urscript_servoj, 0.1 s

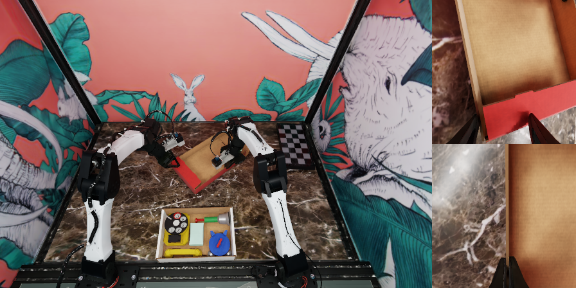R joints 17 144 133 -83 -18 -113, 429 -119 39, -18 27 -95, 77 64 4, 3. L joints -12 129 104 -53 32 43, 446 117 55, 5 -56 -83, -86 -45 25, 58. Camera -126 -58 870, 64 -1 -77, -1 -100 0
servoj([0.3049, 2.5198, 2.3213, -1.4520, -0.3118, -1.9746]) # right
rq_move(248) # right
servoj([-0.2085, 2.2468, 1.8148, -0.9327, 0.5621, 0.7509]) # left
rq_move(102) # left

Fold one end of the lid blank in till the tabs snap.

servoj([0.3024, 2.5148, 2.3112, -1.4175, -0.3255, -1.9512]) # right
rq_move(255) # right
servoj([-0.2557, 2.3212, 1.9591, -1.0829, 0.3798, 0.6994]) # left
